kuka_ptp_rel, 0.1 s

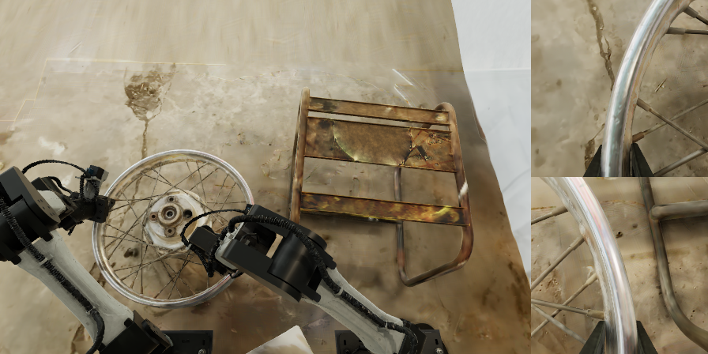R joints 60 145 74 -14 32 76, 273 60 140, 50 -22 -84, -31 -95 6, 24. L joints 43 149 79 -3 30 54, 391 477 136, 54 -19 -82, -28 -96 4, 21. Camera 14 13 1059, 44 0 -90, 0 -100 -1

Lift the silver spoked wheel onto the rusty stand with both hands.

R: PTP_REL {A1 -0.17, A2 -0.24, A3 -0.06, A4 -0.34, A5 -0.42, A6 -0.12}
R: GRIP(0.0)
L: PTP_REL {A1 0.05, A2 -0.06, A3 -0.03, A4 -0.15, A5 -0.05, A6 0.03}
L: GRIP(0.0)
